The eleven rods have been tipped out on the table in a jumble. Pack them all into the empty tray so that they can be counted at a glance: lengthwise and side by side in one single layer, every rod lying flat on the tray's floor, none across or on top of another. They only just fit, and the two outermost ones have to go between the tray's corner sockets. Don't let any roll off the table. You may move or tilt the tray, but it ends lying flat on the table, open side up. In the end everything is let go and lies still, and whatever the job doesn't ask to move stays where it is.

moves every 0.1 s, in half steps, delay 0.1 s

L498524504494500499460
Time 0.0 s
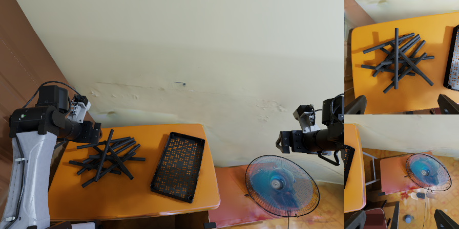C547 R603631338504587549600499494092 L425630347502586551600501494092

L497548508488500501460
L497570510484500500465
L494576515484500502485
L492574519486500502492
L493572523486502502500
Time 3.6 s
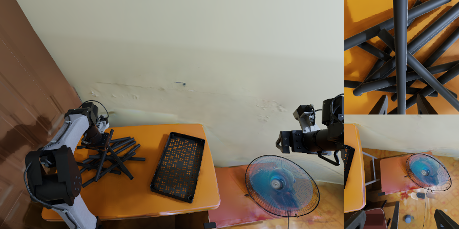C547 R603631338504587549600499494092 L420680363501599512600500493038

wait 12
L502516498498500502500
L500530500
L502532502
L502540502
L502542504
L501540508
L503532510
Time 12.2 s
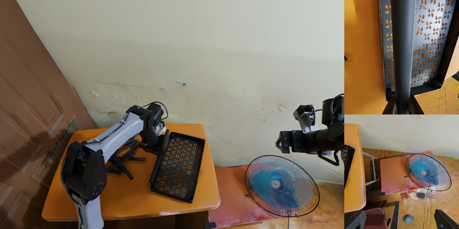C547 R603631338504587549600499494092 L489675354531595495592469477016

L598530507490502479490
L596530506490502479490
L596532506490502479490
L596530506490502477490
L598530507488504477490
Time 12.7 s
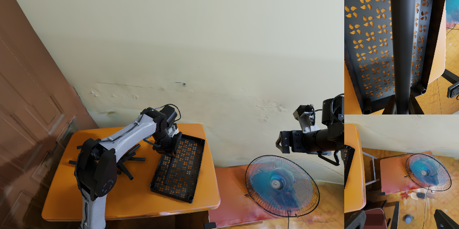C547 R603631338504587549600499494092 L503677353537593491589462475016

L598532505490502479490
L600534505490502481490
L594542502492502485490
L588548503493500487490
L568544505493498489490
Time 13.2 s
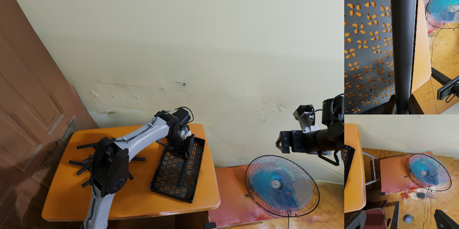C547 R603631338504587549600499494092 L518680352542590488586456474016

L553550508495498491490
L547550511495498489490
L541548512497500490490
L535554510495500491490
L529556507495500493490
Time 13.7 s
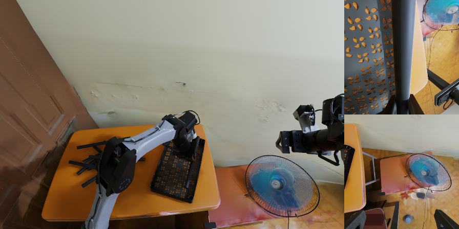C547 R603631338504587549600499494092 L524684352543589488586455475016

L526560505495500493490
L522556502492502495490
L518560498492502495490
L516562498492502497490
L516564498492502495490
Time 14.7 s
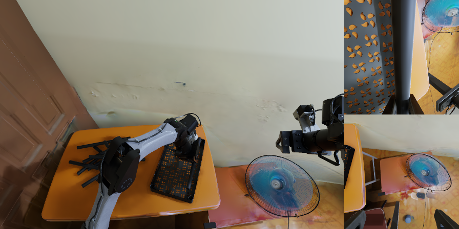C547 R603631338504587549600499494092 L526688353545589490585454475016

L513552495490502497490
L511544493490502497490
L509524495494502495490
L508502499
L508490503
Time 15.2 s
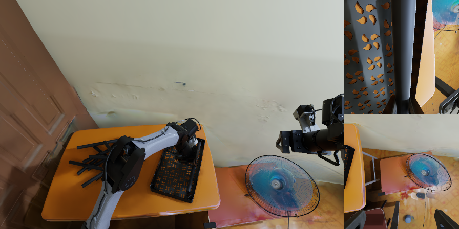C547 R603631338504587549600499494092 L527696352545588486585453476016

L504490502
L500492500
L500494500
L498494502
L498494502
L498494502
L498494502
L498494502
L500494500
L500494502
L500494502
L500494502
L500494500
L500494500
L500496500
L500496500
L504502504
L507510507
L507516507
L507524507
L507524507
L507530507
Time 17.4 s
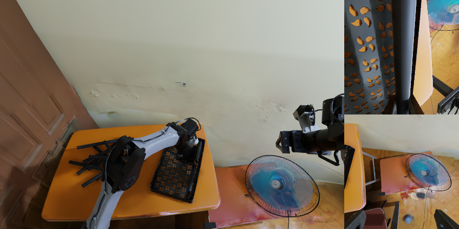C547 R603631338504587549600499494092 L528695352546587486584451476016

L506536505
L506540505
L504546502
L500554498
L498558496
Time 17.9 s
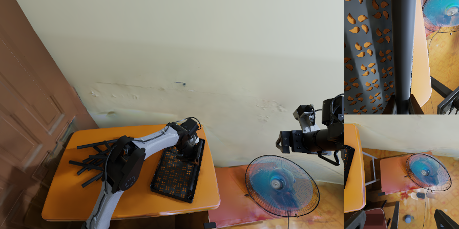C547 R603631338504587549600499494092 L529695354548587488583450475016

L496556496
L498550496
L498548496
L498548496495500506490
L497548494495500506490
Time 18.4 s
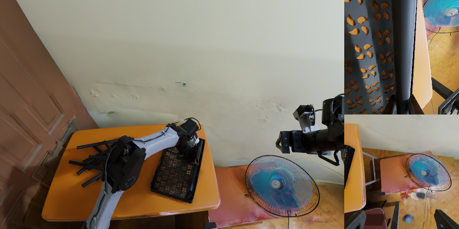C547 R603631338504587549600499494092 L529696354549587488583450475016

L497544494495500506490
L496528496
L500508500
L502498504
L500496502
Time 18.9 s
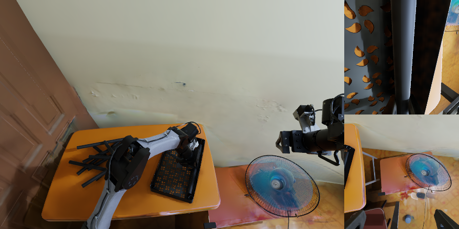C547 R603631338504587549600499494092 L529702353546587486584451476016

hold
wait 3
L498498500502500500514
L498498500502500500507
L500496502502500500505
L502492504
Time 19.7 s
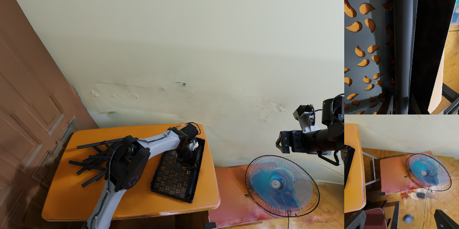C547 R603631338504587549600499494092 L529703352546588486584452476024

L502492504
L502492504
L504492502
L502468502
L500444502
L487406505502494500500
L475374503502488504500
L454380501501482508500
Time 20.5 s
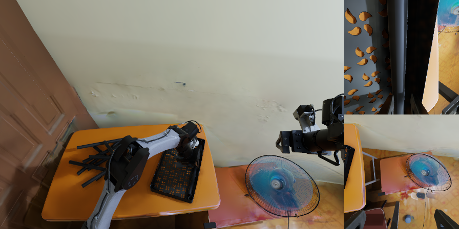C547 R603631338504587549600499494092 L529699353546588487584452476023

L436400501501476510500
L420442497496474516500
L405474500494472519500
L396496499492470521500
L396500499492470521500
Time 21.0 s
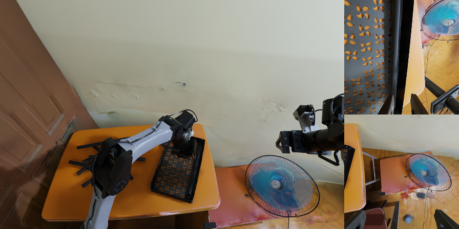C547 R603631338504587549600499494092 L521683354545589496588455484023

L400492499494472519500
L403486502496472516500
L403484500496472516500
L404486498494472517500
L404488498494472517500
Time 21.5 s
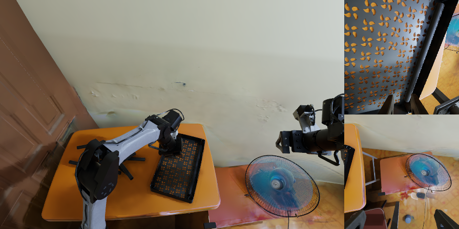C547 R603631338504587549600499494092 L506682356538593502593462499023

L402490493492472517500
L400490491490472519500
L400488491490474519500
L401488489490474519500
L401490485490474519500
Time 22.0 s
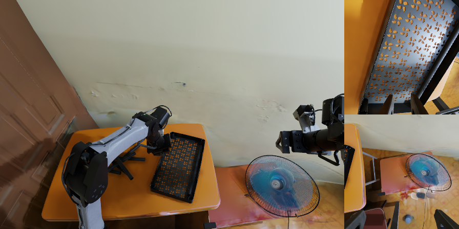C547 R603631338504587549600499494092 L492679358530595507594469513023

L401490483488472519500
L401490483488472519500
L399490483488472517500
L399492481486474519500
L400492479486474519500
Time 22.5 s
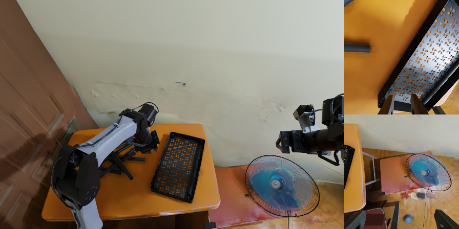C547 R603631338504587549600499494092 L477677359522597509593476529023

L402496479486474517500
L404498480486474517500
L404500478484474516500
L406506476484474516500
L406510474482474516500
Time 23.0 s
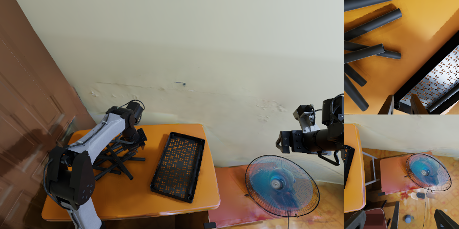C547 R603631338504587549600499494092 L462677361514599509589483543023

L406514472482474516500
L408516472482474516500
L431514470485480512500
L437514471483482512500
L441516471483484510500
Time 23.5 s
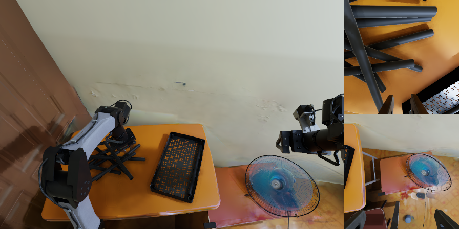C547 R603631338504587549600499494092 L449679361508599507582490556023

L441516471483484510500
L451516471483486510500
L457518469481490508500
L461520470481492506500
L459522469481490506500
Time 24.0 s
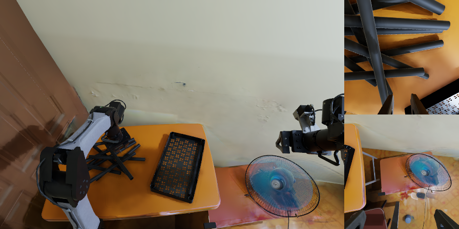C547 R603631338504587549600499494092 L443679362505600508579492561023

L459522467481492506500
L463524468481494506500
L463524470481494506500
L465524472481496506500
L471522473481496506500
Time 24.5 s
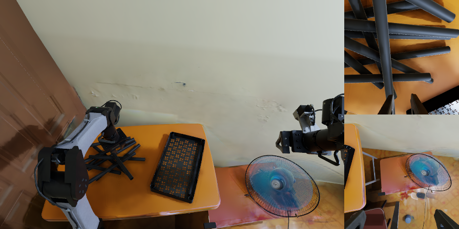C547 R603631338504587549600499494092 L439680362504600507576493564023

L477522471481498506500
L481522472481500504500
L481520472481500504500
L481520472481500504500
L481520472481500504500
L483518474483500504500
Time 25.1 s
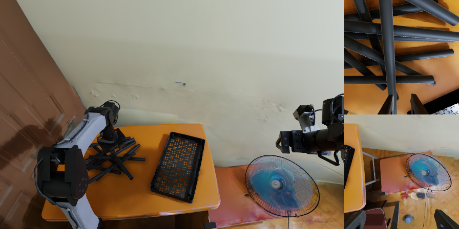C547 R603631338504587549600499494092 L437681361502600504575496566023

L490510479490500503500
L496504485494502501500
L499502492
hold
hold
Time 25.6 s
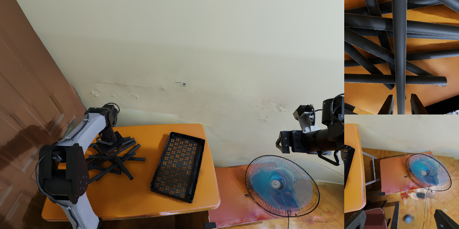C547 R603631338504587549600499494092 L435683358501600499576500565023

hold
hold
L500516500500498500515
L498528500502498502515
L498530502502500502508
L498526516508500501500
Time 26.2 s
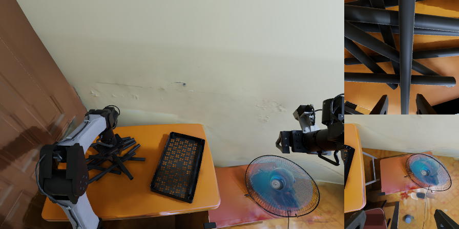C547 R603631338504587549600499494092 L435685355501600495576503565037

L501520528512500501500
L501522528512500499500
L501516528512500499500
L501518526512498499500
L501518526512498499500
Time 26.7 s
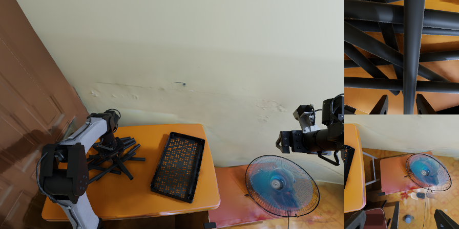C547 R603631338504587549600499494092 L435689355500600494576503565037

L501520526510500499500
L501520526510500499500
L501514526510500499500
L501510524510500499500
L501504526510500499500
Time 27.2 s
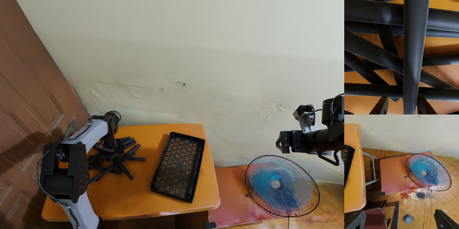C547 R603631338504587549600499494092 L435692355500600494576503565037

L501504524510500499500
L501504524510500499500
L501504524510500499500
L502504520508500501500
L501502512
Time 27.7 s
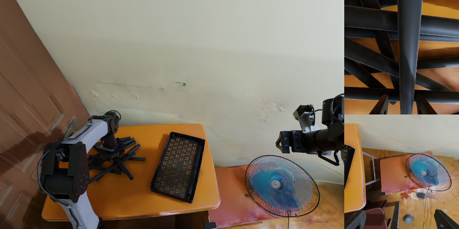C547 R603631338504587549600499494092 L435692357500600497576501565037

L501502506
hold
hold
hold
hold
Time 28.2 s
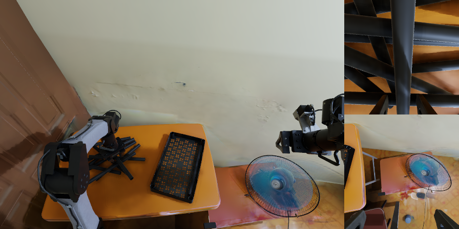C547 R603631338504587549600499494092 L435693358500600499576500565037

L502498498500498500463
L502498498500498500463
L500498498500498500484
L500498500500500500485
L500498500500500500485
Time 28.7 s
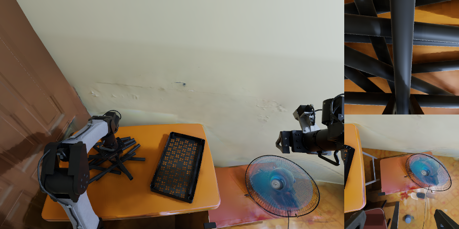C547 R603631338504587549600499494092 L434693358500600499576501565016

L500478500
L500458500
L500432500
L500408500
L501424494
L500448484
L500468478
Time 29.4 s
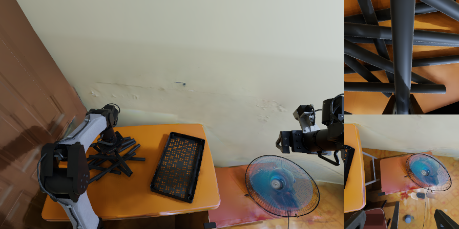C547 R603631338504587549600499494092 L435685360500600501576500565016

L500470484
L499470490
L499470494
L500476498
L500486500
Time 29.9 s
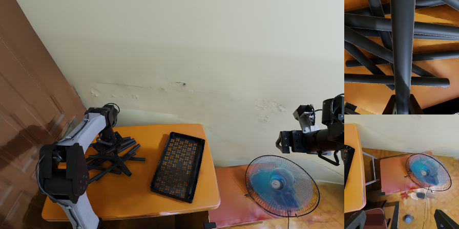C547 R603631338504587549600499494092 L435682358500600498576501565016

hold
hold
L502504502
L502502504
L500504504
L500502504
L500504502
L500504502
L500504502
L500504502
L502504502
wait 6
L524500501500504496490
L548498499503510494490
L568494499505518490490
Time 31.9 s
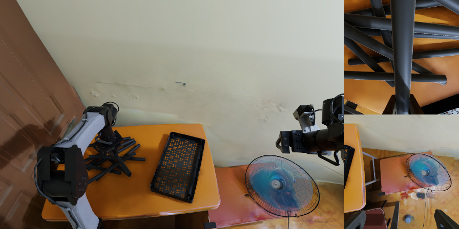C547 R603631338504587549600499494092 L435680358500600499576501565016

L583492499509522489490
L585490499510524485490
L586490501512526481490
L589488500512526479490
L591486500515528477490
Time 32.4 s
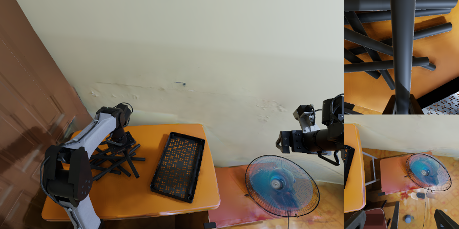C547 R603631338504587549600499494092 L449680357503600501585497553016

L591486498515530475490
L591486498515532475490
L591486498513532475490
L591486496513534475490
L593486496511534473490
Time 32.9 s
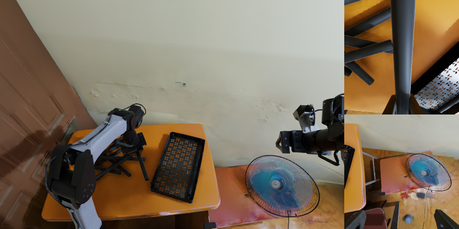C547 R603631338504587549600499494092 L463680357511599503592488537016

L595488498511534473490
L597488500509534473490
L598492505509534473490
L600494507507534473490
L600498507507534473490
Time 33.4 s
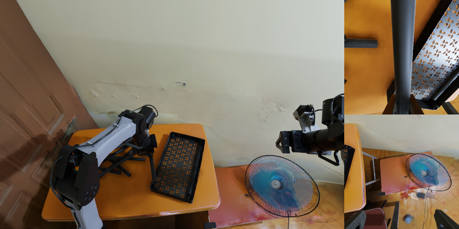C547 R603631338504587549600499494092 L478679356521598503596479519016

L602498505505536470490
L602496505505536470490
L602496503505536470490
L602496501503536470490
L603498499503536470490
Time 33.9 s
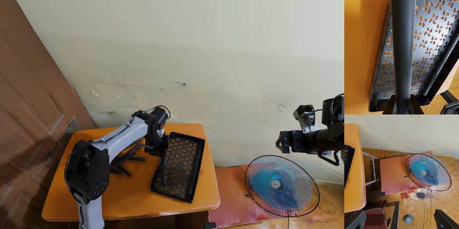C547 R603631338504587549600499494092 L493681356531595499595469502016

L604496501501536470490
L603498499501536470490
L603496497501538470490
L599502493499532472490
L600506491499528476490
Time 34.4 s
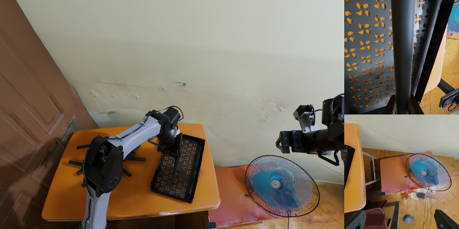C547 R603631338504587549600499494092 L508683357539592492590460485016

L590522490498520480490
L581534493500514482490
L563546495500510484490
L550550499500506484490
L536550500500504486490
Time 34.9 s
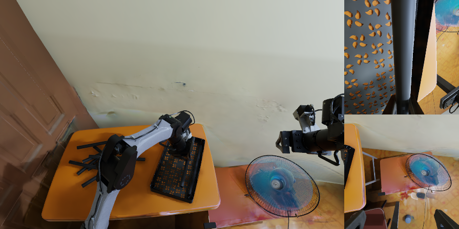C547 R603631338504587549600499494092 L520689356542590488587456476016

L527552495497502488490
L523550490497502488490
L523546490497502488490
L525540491497504488490
L525536491497504488490
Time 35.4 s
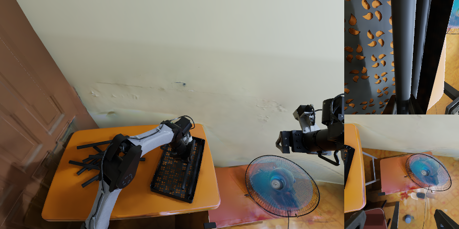C547 R603631338504587549600499494092 L521697357543590489586456476016

L528532487495504489490
L530526483495504489490
L534520484495504489490
L536514482495504489490
L538510482495502489490
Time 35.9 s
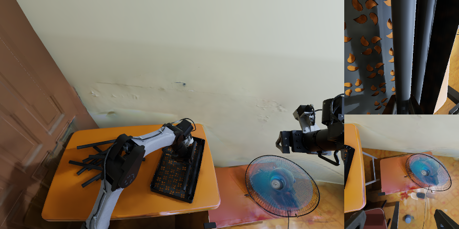C547 R603631338504587549600499494092 L523701356543589490586455475016

L538508484495502489490
L534504488495502489490
L529502491497502490490
L527498495497502490490
L526496497497502488490
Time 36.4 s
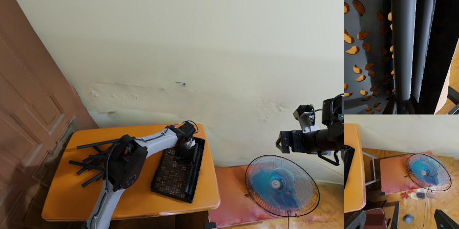C547 R603631338504587549600499494092 L524702355543590488586456476016

L526496497499502488490
L525498495497502490490
L523498494499502490490
L517500496497502492490
L510498499
